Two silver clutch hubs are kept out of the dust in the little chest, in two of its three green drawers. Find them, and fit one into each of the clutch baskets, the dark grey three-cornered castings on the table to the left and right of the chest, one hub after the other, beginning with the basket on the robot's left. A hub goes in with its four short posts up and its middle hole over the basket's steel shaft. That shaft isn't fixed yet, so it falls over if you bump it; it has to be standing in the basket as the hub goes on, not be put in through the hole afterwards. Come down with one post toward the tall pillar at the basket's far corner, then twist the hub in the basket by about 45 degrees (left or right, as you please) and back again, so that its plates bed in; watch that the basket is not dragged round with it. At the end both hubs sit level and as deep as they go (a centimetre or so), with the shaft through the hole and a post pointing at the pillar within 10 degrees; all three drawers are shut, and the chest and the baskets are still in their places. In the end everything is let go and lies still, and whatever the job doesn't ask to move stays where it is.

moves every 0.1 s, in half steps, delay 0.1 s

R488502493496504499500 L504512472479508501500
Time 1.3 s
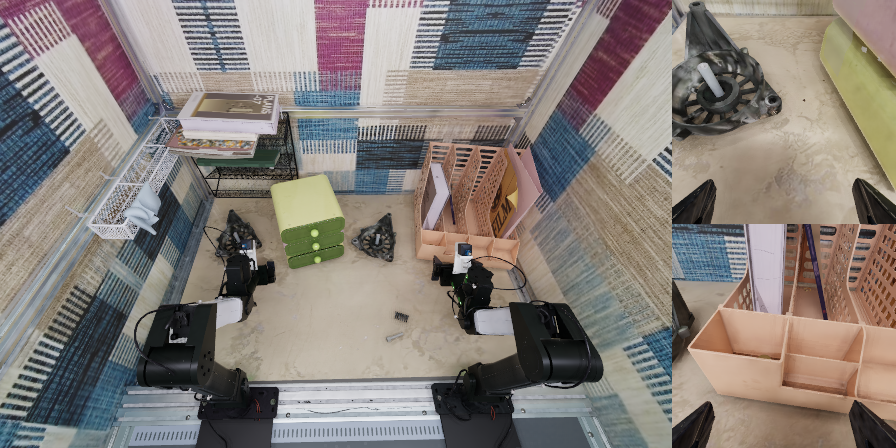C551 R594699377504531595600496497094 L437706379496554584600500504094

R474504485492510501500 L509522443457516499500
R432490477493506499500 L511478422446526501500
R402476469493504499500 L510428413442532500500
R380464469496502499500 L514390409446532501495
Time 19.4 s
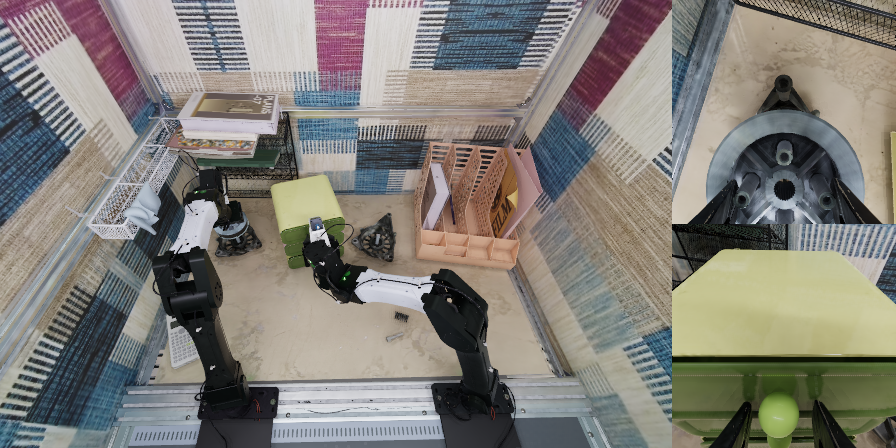C551 R486676385475528593597498526043 L413687409486587547596500528063

R488492516 L499564502488500499490
R497500500 L500558500490500497490
R504508485 L503556500491500498490
R506542479 L503554500491500498490
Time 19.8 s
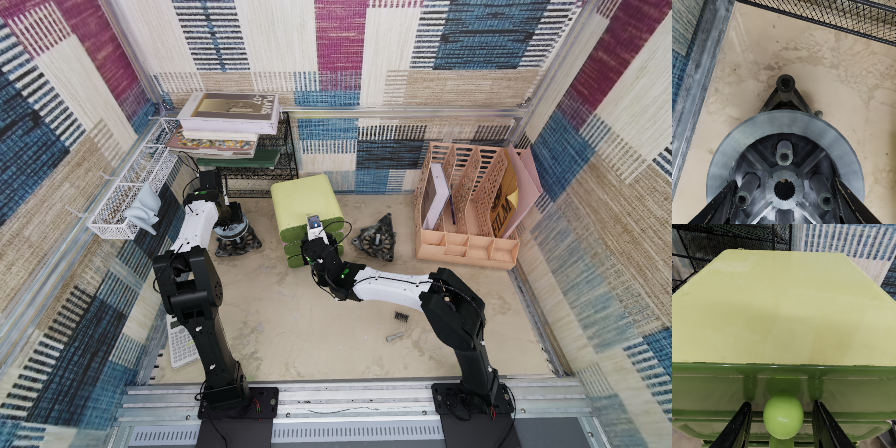C551 R485677385475529592596497527043 L412689409486587547596500528063

R505570474 L503554500491500498490
R500574487505498507500 L503548500491500498490
R491574498505498509500 L503532500494500498490
R487554510505500509500 L503512500
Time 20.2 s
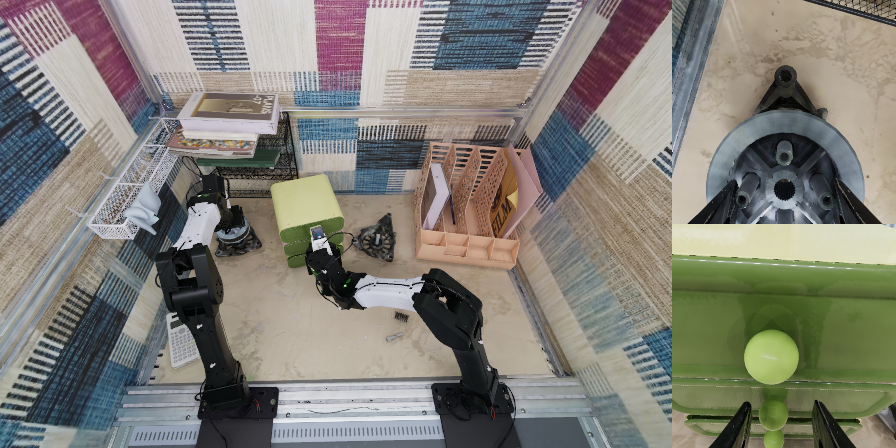C551 R487689383475530592596496527043 L412695409487589544596501528063

R488530518505500509500 L503496500
R489502517505500509500 L502492501
R489486511507498511500 L503492500
R490478510507498511500 L501494498
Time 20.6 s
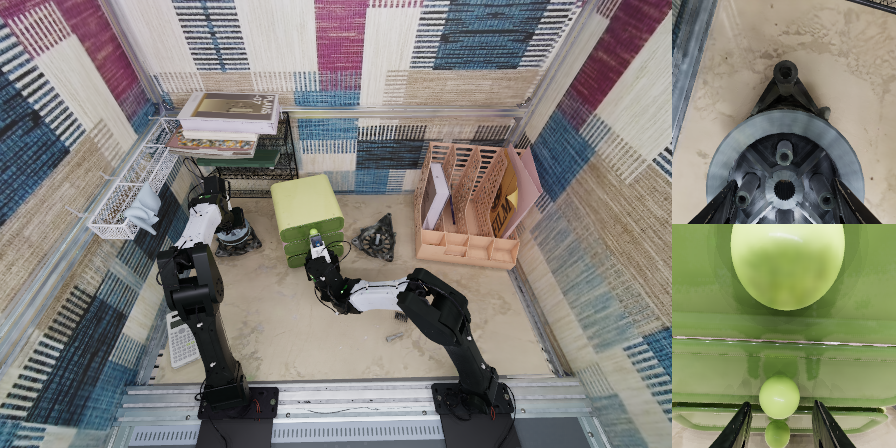C551 R486697384475531592596496528043 L412696409487589543596501528063

R493480509505498509500 L502494497
R493484509505498507500 L501494498
R494486508503498505500 L502494497
R492488507503498505500 L501494498
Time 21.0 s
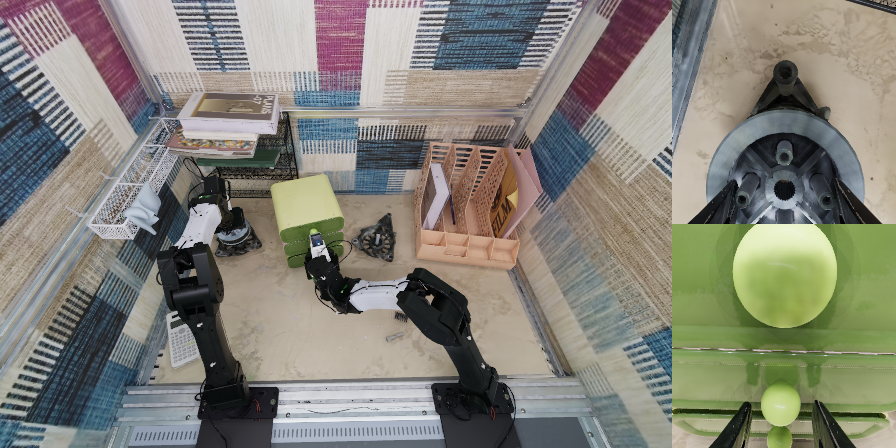C551 R485695384474529592596498528043 L412696409487589543596501528063

R495492503 L501494498
R496498502 L501494498
L501494498
L501494498
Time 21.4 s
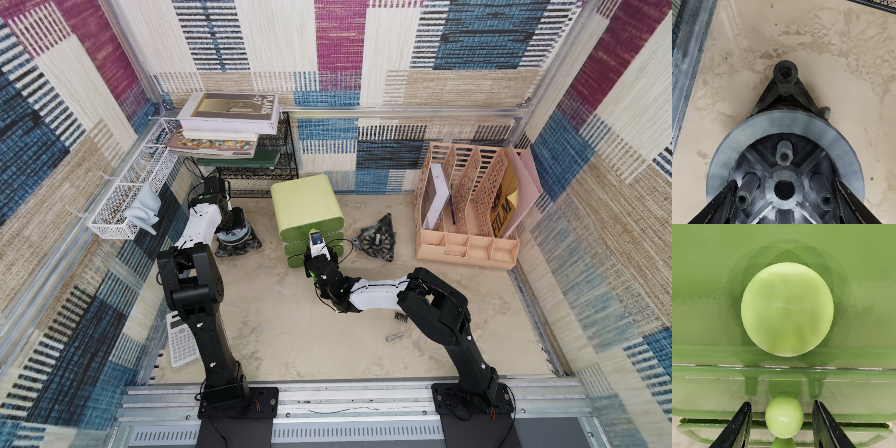C551 R485694385473527592596499528043 L412696409487589543596501528063

L501494498
L501494498
L501494498
L501500498
L500504497
L498508499
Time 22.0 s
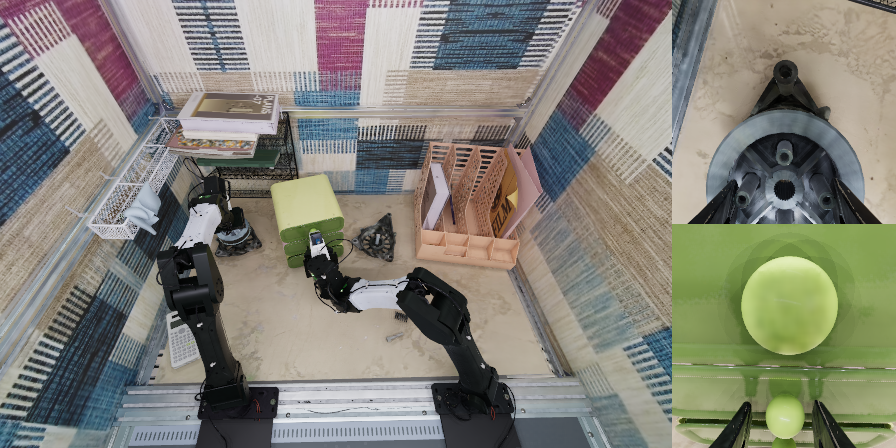C551 R484694385473527592596499528043 L412696409487589543596501528063

L500508500
L499502504
L499498507
L498494509
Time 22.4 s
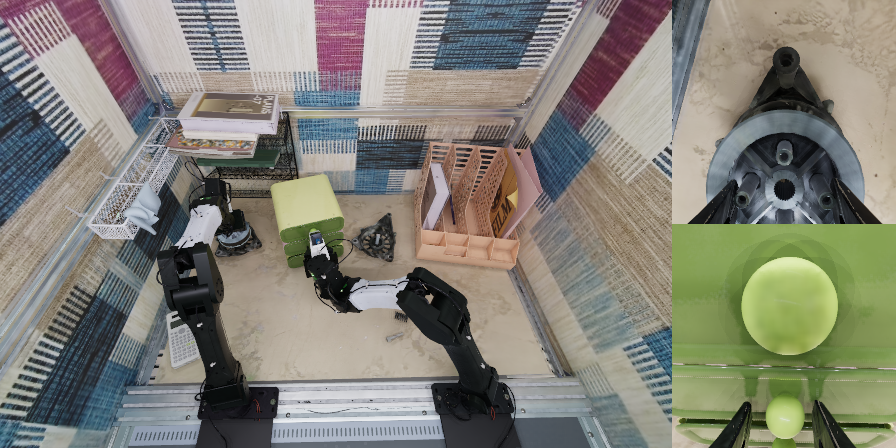C551 R484694385473527592596499528043 L412698408487590541596501528063

L498494509
L498494509
L499494507
L499494504
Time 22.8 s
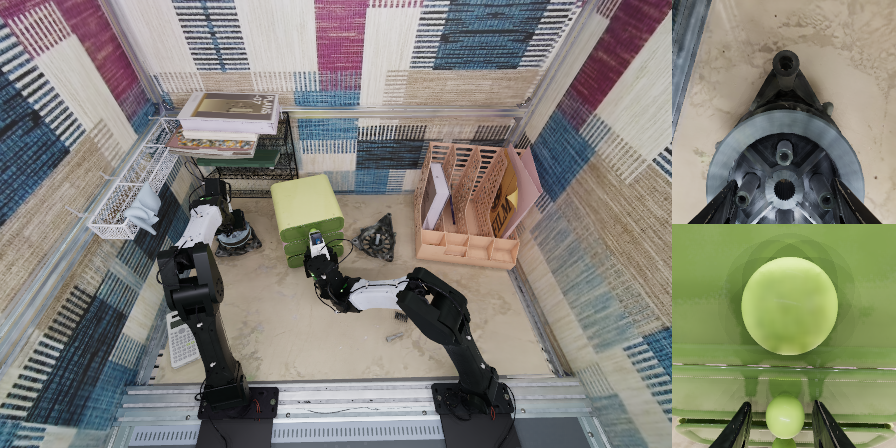C551 R484694385473527592596499528043 L412698409487590542596501528063

L499496504
hold
hold
hold
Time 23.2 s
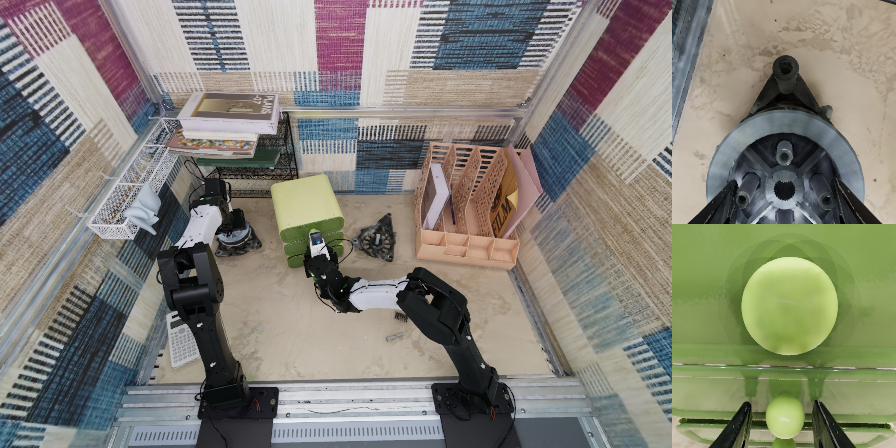C551 R484694385473527592596499528043 L412698409487589543596501528063

L500500500
L500502500
L500506500
L500508500
L500510500
L500512500
L500510500
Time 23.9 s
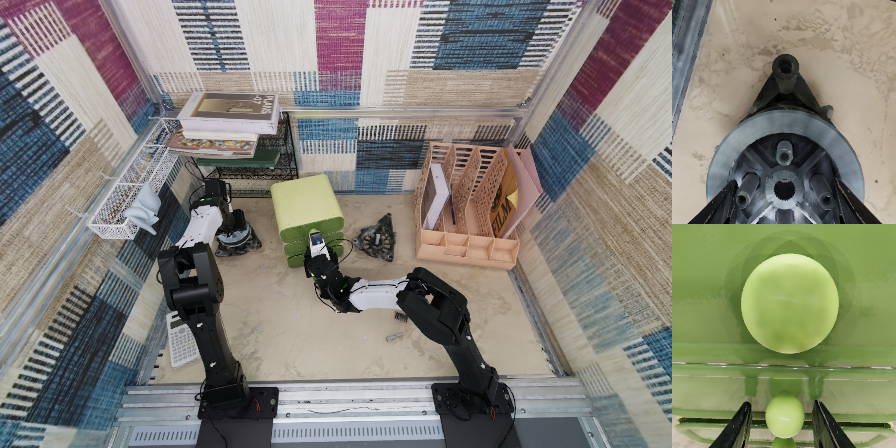C551 R485694385473527592596499528043 L412699409487589544596501528063

L500508500
L500504500
hold
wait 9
R501500498500500500468 L499510502
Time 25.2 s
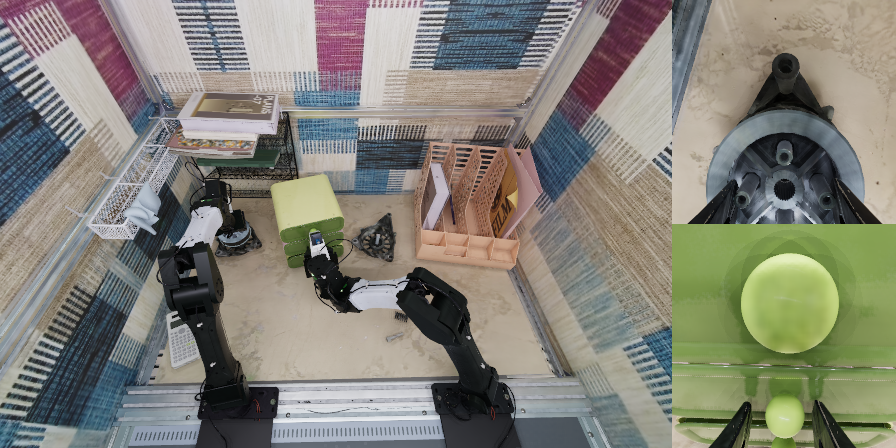C551 R485694385473527592596499528043 L412699409487589544596501528063

R501500498500500500468 L499518504502500501490
R501500498500500500483 L499526504
R500500497500500500490 L500534503
R503500480500500500490 L500530500
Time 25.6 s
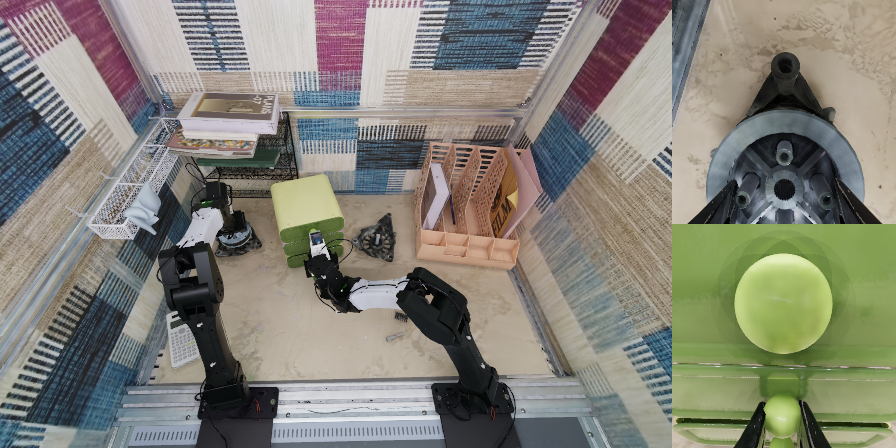C551 R485694385473527592596499528023 L412701409486589544596501528063

R510500462500500500490 L500528503
R523502432 L499526502497500500490
R531502402 L500526500
R535502388 L497524500
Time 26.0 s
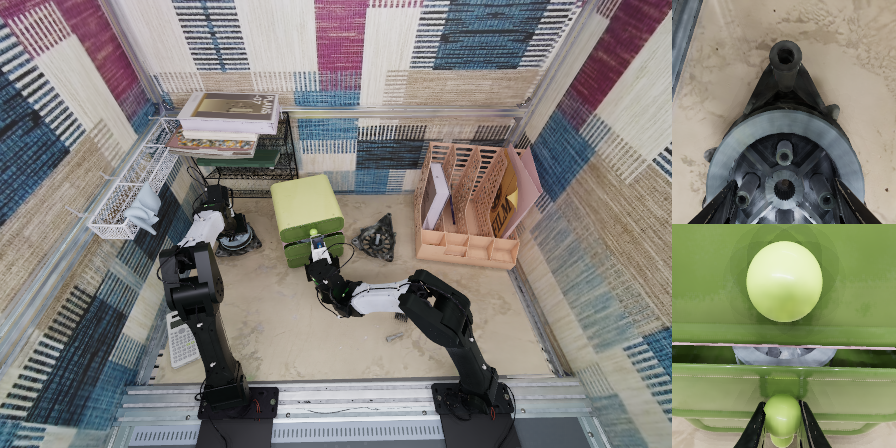C551 R486694380473527593596499528023 L412703409486588545596501528063

R537502386 L498524499
R538502387 L498524499
R537502386 L500522497
R537502389 L500522497
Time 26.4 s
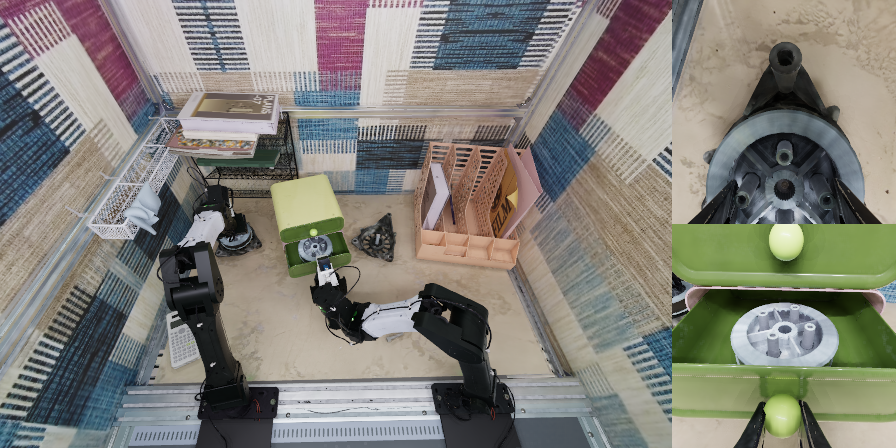C551 R491694363473527593596499528023 L412704409486588545596501528063

R536504393 L500522497
R530502414 L500522497
R526502434 L498520499
R518500461 L498518499
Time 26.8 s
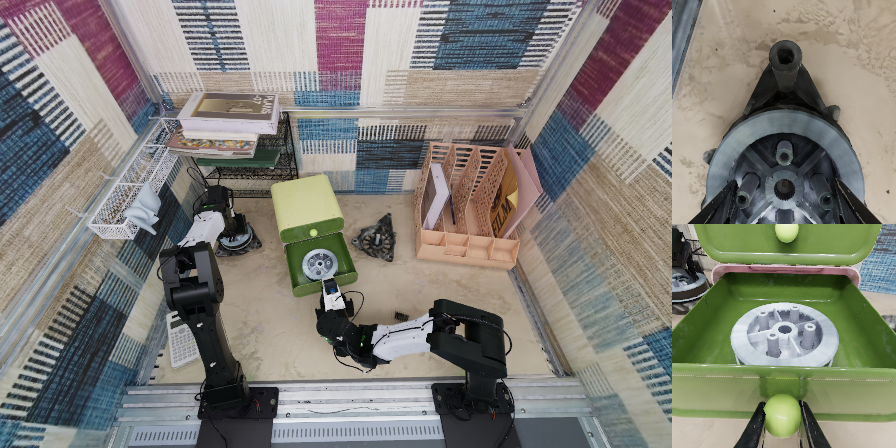C551 R495695348473526593596499528023 L412704409486588545596501528063

R515500478 L498516499
R513500487 L500510497
R511500489
R511500489
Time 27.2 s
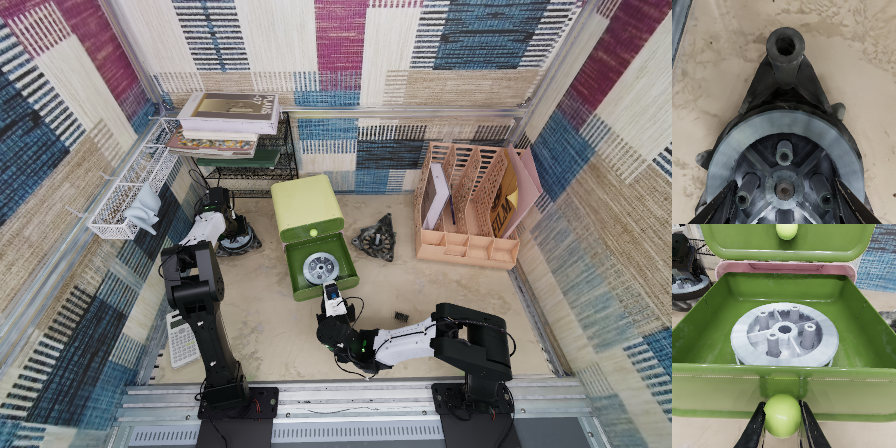C551 R495695345474526593596499528023 L412706409487589543596501528063

R511500489
R512500491
R508500496
R506502499
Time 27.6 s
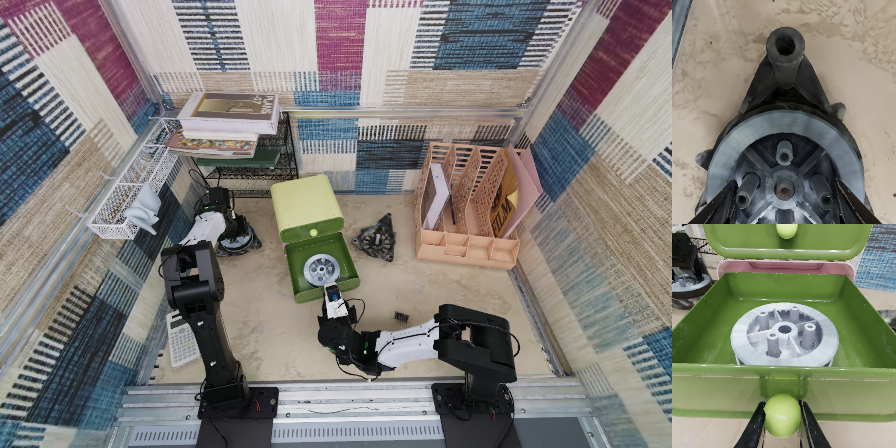C551 R496694344473527593596499528023 L412706409487589543596501528063

R503502502
R503502502
R503502502
R503502502
R503502502
R503502502
R503502502
hold
L497498498498490499490
L494500495498482499490
L491500493498464499490
